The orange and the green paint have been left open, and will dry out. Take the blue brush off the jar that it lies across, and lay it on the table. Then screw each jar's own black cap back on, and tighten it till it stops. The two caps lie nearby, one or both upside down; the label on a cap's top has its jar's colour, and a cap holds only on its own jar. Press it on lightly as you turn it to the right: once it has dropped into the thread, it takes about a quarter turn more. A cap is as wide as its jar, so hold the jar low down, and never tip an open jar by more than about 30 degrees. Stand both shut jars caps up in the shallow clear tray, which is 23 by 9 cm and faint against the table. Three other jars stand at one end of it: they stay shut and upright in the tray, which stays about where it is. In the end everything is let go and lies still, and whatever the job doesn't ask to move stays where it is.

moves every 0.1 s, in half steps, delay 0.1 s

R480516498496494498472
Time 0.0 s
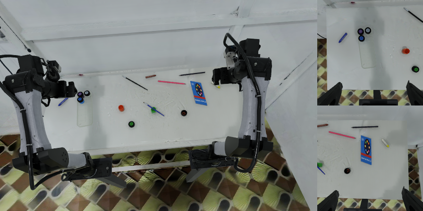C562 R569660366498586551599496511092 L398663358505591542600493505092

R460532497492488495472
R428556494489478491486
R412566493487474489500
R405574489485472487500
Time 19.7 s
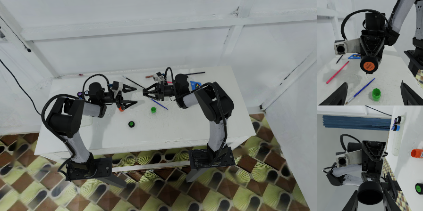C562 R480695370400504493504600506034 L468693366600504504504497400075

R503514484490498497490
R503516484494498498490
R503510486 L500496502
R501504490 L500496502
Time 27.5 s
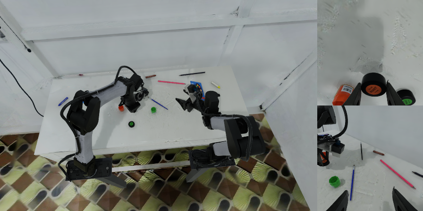C562 R527709376432524569571497571063 L463733368500600495564496424034

R509510509496506498500 L499520484494498504490
R506504504 L499518484494498502490
L501516484
R500496502 L499516484494498502490
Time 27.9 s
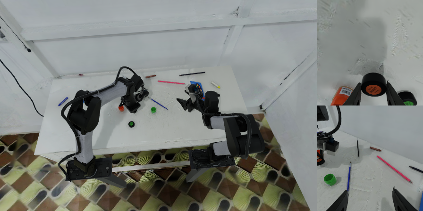C562 R529711377435527571573497568063 L463734368500600495564496424034

R498496502 L499516484494498502490
R498496500 L501516486
R498496502 L503510490
R498496502 L502504496
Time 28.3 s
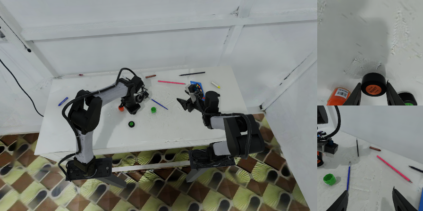C562 R529711377435527571573497568063 L462736366499600493565495424034

R498496502
R498496502
R498496502
R498496502
R498496502
R498496502
R498496502
R498496502
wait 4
L500498500500500500530
L500498500500500500530
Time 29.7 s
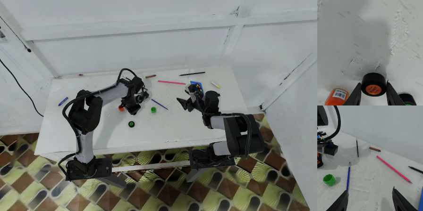C562 R529711377435527571573497568063 L462736366499600492565495424036

L500490500500500500525
L500484500
L510460503
L520434506
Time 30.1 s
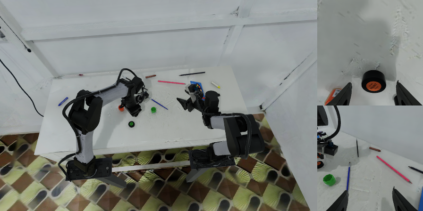C562 R529711377435527571573497568063 L462736365498600491565495424062

L563418521508502495500
L602414530513504493500
L630436528511506493500
L637466523506504496500
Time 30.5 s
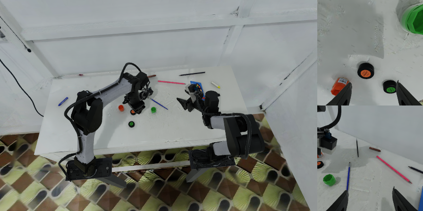C562 R529711377435527571573497568063 L471725365498600492563495422062

L615486519
L593488517504498496500
L555484514504496496500
L529482514504496496500
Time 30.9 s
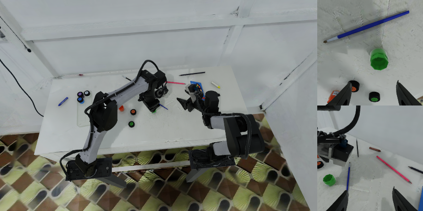C562 R529711377435527571573497568063 L489724367497600492560495420062

L513484511
L509488511
L507490509
L507490509
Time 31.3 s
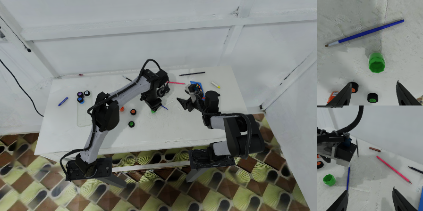C562 R529711377435527571573497568063 L490723367498600492561495421062

L506492506
L504494504
hold
hold
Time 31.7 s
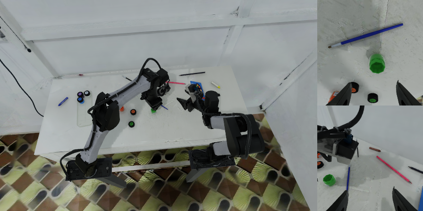C562 R529711377435527571573497568063 L491722368499600493561496421062

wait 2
L502506498
L504512494
L507524492
L507536488
L499548484
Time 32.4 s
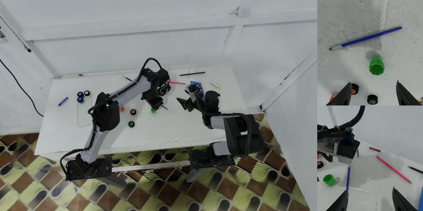C562 R529711377435527571573497568063 L493723369500600495561496421062

L493556483496500506500
L489550485496500506500
L489544485496500506500
L489536487496502506500
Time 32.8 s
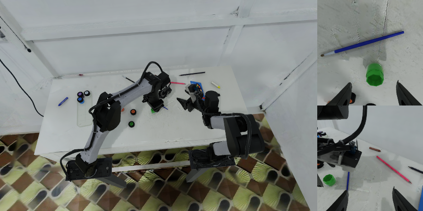C562 R529711377435527571573497568063 L493728368500600495562496421062

L491532487496502504500
L491526487
L489522487496502504500
L491518487496502504500
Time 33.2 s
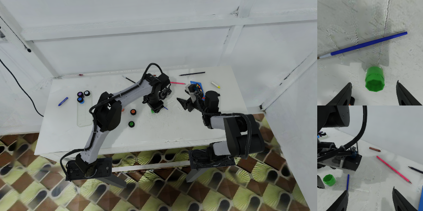C562 R529711377435527571573497568063 L493730368500600495562496421062

L491516487
L491516487
L491516487
L493512491
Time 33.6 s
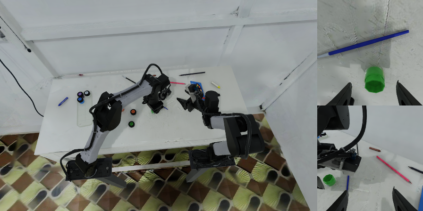C562 R529711377435527571573497568063 L493731368499600494562496421062

L498504496
hold
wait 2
L500500498500500500491
L500500498500500500491
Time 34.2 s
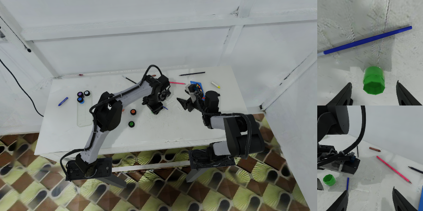C562 R529711377435527571573497568063 L492733367498600493562495421061

L500498500500500500482
L500498500500500500482
L500496502500500500482
L500498502500500500482
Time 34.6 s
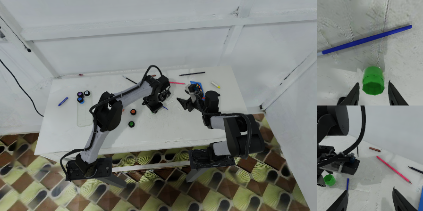C562 R529711377435527571573497568063 L492733367498600493562495421036

L502498502500500500482
L502496502500500500482
L502496502502500500491
L504498504502500498491
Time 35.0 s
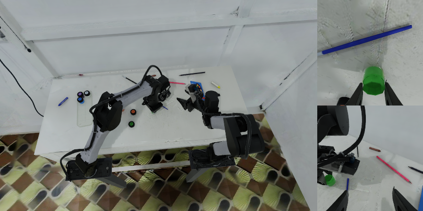C562 R529711377435527571573497568063 L492733367498600493562495421029

L502498502502500500491
hold
hold
L502498502
L500498502
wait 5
R477500488502500502513 L500472502
R454502474504502504513 L500446502
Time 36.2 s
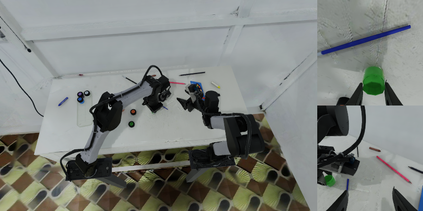C562 R528709377435525572573496568069 L492732366497600492561495421029

R421514452500506506506 L476424494500500494490
R405536434494512506500 L451416484499500490490
R401542432492518505500 L409426463495502490490
R410546441490524503500 L383436453493502487490
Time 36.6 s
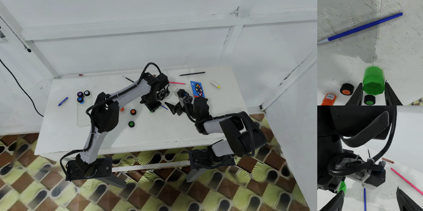C562 R507707367429516568568494573075 L486723362497599490561494421029

R420544448492530501500 L371454450489502485490
R421538454496532502500 L374468446487504485490
R417524459500532504500 L376476440485506485490
R412512465504532506500 L380476439487506483490
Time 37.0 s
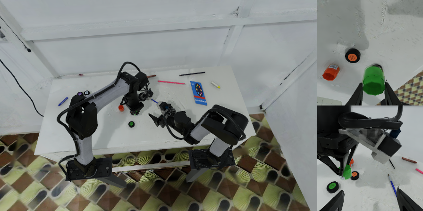C562 R490712355430516570570495571075 L466717355501599485562488422029

R411508463503530508500 L382474439487508483490
R409510461505530508500 L383474437487508483490
R407508457505528508500 L381478435487510483490
R405510455506524506500 L383480433487510481490
